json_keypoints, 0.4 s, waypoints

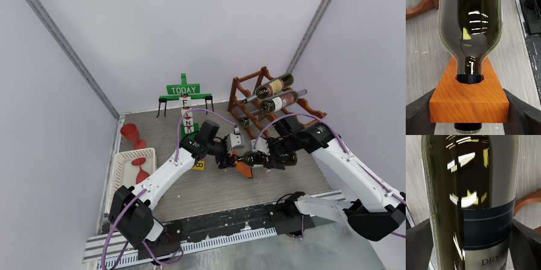R 200 -209 204, 16 37 -92, 98 -16 10, 74. L 224 -65 213, -14 -87 -47, -99 15 1, 62. Camera -27 107 824, 53 -8 -84, -17 -99 -1
{"right": {"points": [181.2, -253.2, 314.1, 153.8, -201.2, 199.4, 246.0, -216.2, 209.0]}, "left": {"points": [240.5, 39.2, 269.3, 183.3, -59.1, 213.4, 264.2, -71.6, 212.4]}}

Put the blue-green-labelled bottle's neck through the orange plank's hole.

{"right": {"points": [180.1, -253.8, 298.8, 160.0, -200.6, 186.1, 237.1, -213.3, 193.7]}, "left": {"points": [240.9, 40.2, 257.3, 194.7, -60.2, 201.9, 253.7, -69.4, 201.5]}}
